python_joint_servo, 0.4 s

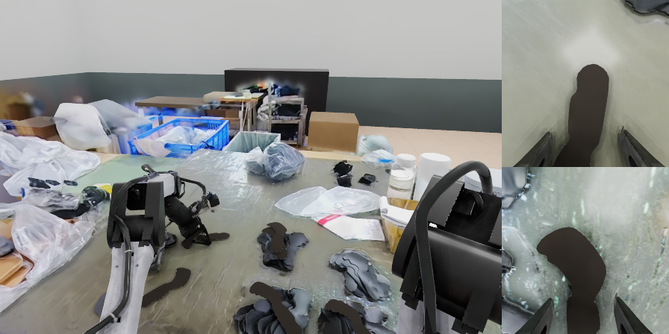R joints -31 111 75 -44 -6 -34, 344 -340 28, 20 2 -98, 6 -100 0, 55. L joints 18 153 136 -61 35 67, 555 240 16, 34 -48 -81, -80 -60 2, 65. Camera -170 -83 560, 90 22 -37, 23 -97 0
right.servo_j([-0.539, 1.942, 1.305, -0.772, -0.109, -0.585])
right.gripper.move(0.055)
left.servo_j([0.310, 2.671, 2.373, -1.066, 0.606, 1.168])
left.gripper.move(0.065)

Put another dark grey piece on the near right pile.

right.servo_j([-0.533, 1.954, 1.253, -0.708, -0.101, -0.580])
right.gripper.move(0.056)
left.servo_j([0.310, 2.675, 2.370, -1.064, 0.602, 1.168])
